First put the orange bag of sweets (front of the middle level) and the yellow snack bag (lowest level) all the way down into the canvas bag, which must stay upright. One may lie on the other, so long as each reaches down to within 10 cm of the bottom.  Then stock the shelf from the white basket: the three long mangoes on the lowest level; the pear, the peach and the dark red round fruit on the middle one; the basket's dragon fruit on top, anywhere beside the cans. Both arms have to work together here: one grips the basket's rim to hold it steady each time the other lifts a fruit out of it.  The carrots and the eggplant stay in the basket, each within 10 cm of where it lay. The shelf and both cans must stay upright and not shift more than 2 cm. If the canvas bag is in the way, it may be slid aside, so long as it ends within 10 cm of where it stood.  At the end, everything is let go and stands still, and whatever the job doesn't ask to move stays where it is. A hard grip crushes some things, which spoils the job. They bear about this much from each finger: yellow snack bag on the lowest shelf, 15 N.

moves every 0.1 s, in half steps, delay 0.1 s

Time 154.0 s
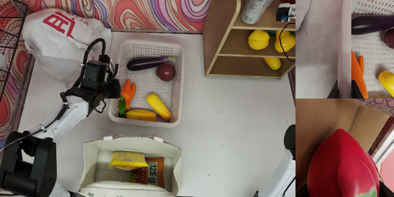C567 R625634396510534594467412535083 L476707353530578555595472488015

R496480506508498500500
R498480506508498500500
R498480504508498500514
R498480504508498500507
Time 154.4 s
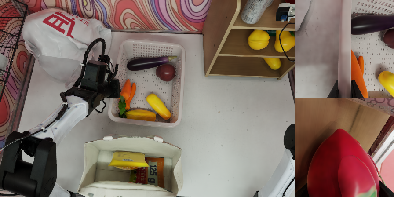C567 R625634396510533594467412535083 L476707353530578555595472488015

R498480504508498500505
R498480502506498500500
R496482500506498500500
R496488498
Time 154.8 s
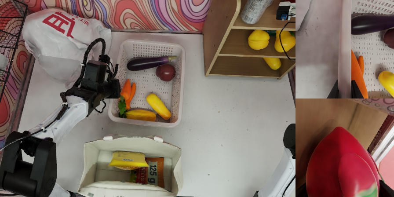C567 R625633397509531595466412532088 L476707353530578555595472488015

R498494498
hold
R500500496
hold
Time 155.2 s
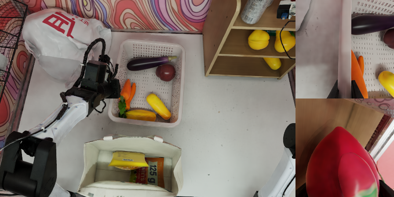C567 R625632398509530595466411531088 L476707353530578555595472488015

R500500496
R498494494
R500488494
R500486494
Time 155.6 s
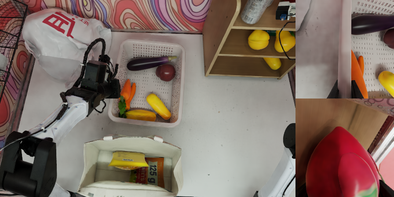C567 R625634398509531595466411532088 L476707353530578555595472488015

R498486492
R498486492
R500486492
R500490494
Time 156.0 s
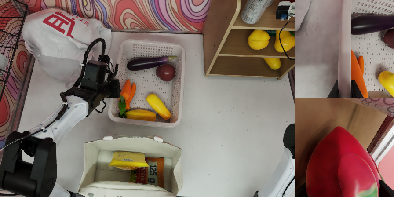C567 R625633398509530595466411531088 L476707353530578555595472488015

hold
hold
R500504500
R500504500
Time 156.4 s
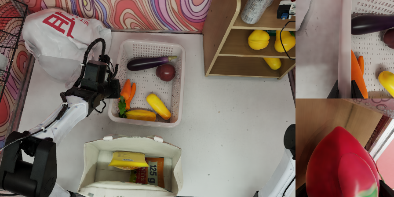C567 R625631397509529595466411531088 L476707353530578555595472488015

R500504500
hold
hold
hold
hold
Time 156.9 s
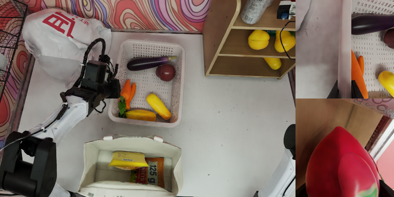C567 R625632397509530595466411531088 L476707353530578555595472488015

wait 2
R499492486
R498484470502500498500
R495480452
R493468444506498498500
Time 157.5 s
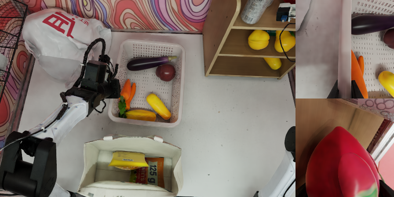C567 R624633394508533594467412534088 L476707353530578555595472488015

R496462466510498495500
R499466472510498495500
R503482478506498498500
R505500476
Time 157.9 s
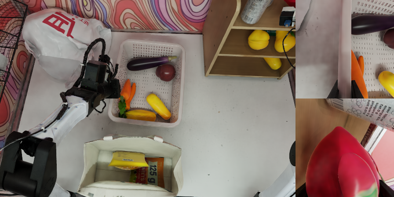C567 R622628387508531595467411532088 L476707353530578555595472488015

R505498486
R505494486
R503492488504498496500
R503494486
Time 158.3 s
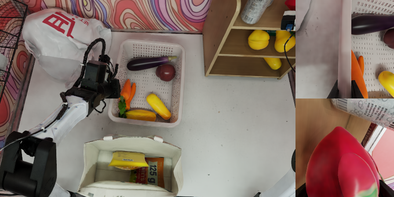C567 R622628383508532594467411533088 L476707353530578555595472488015

R503490486
R503492486
R503494486
R506498494
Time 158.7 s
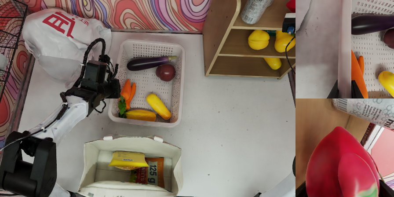C567 R622626380508532594468411533088 L476707353530578555595472488015

R506498500
R506500504
R506502506
R504502506
R504502506
